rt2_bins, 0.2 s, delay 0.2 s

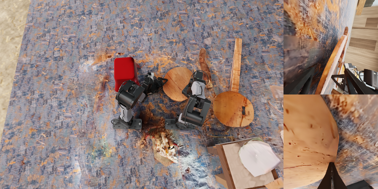R 196 -249 26, -2 -1 -100, -65 -76 2, 0. L 292 -80 42, 46 -78 -42, 23 -36 91, 70. Camera -119 2 1122, 29 7 -96, 1 -100 -7

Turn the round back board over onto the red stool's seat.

0 128 128 130 128 128 128 255 129 127 128 129 128 128 61
